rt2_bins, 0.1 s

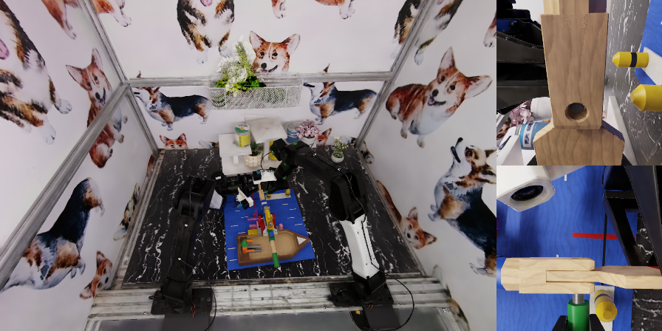R 384 -24 102, -10 42 -90, 99 15 -4, 12. L 429 21 92, 11 -99 3, -3 -3 -100, 43. Camera -145 74 863, 66 -1 -75, -3 -100 -2

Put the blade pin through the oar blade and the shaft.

0 128 127 128 128 128 128 255 128 128 128 128 128 128 255
